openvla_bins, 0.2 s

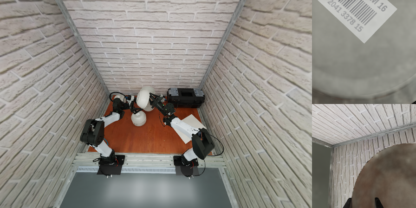R -46 -67 674, -68 -73 13, -48 57 67, 24. L -125 6 755, 99 -11 2, 10 75 -65, 93. Camera 877, 1 -64 -77

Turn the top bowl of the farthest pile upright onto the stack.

127 125 127 125 127 133 65 127 131 136 122 129 130 255
